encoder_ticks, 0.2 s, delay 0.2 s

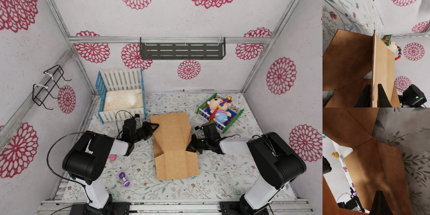R joints 22 103 41 8 -38 52, 301 -69 28, 20 75 -63, -18 -60 -78, 0. L joints -17 106 37 47 32 -69, 391 84 95, 59 -75 -31, 6 -34 94, 12. Camera -57 52 803, 64 1 -77, -1 -100 -1
2296,3219,2510,2142,1613,2636,0,1853,3255,2472,2581,2417,1258,12

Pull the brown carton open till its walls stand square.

2297,3219,2510,2142,1613,2636,0,1853,3255,2474,2581,2412,1257,0
